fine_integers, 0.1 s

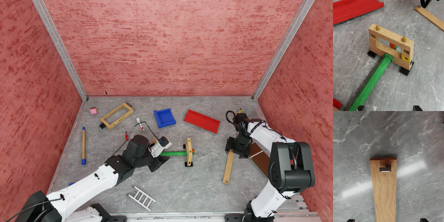R 295 -305 55, -3 0 -100, -40 -92 1, 59. L 246 47 162, 42 -71 -56, -86 -51 0, 42. Camera -101 51 885, 63 -2 -77, -1 -100 1
29530,-30502,5457,30677,-6363,-515,5933,24573,4663,16232,21123,-12070,11168,4194

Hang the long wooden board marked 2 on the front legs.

30437,-30577,3835,30775,-6244,-60,6004,24581,4652,16261,21115,-12069,11188,4212
